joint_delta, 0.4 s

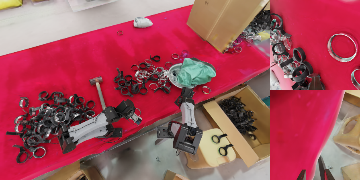R joints -18 58 31 -39 11 24, 198 -330 67, 31 -31 -90, -69 -72 1, 27. L joints -58 42 30 -37 -7 83, 143 42 124, 45 -49 -75, -50 55 -66, 0. Camera -173 36 978, 48 0 -88, -1 -100 0

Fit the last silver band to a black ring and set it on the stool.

R700547573452564638499
